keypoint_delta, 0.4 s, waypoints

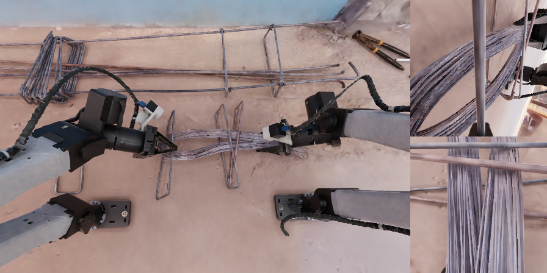R 181 529 136, -82 58 -3, -3 0 100, 42. L -76 476 107, 84 54 -5, 54 -84 1, 5. Camera 567, 3 96 28, 100 -3 0

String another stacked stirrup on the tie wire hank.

R500501500499500543502500459 L578493516499503516505494515
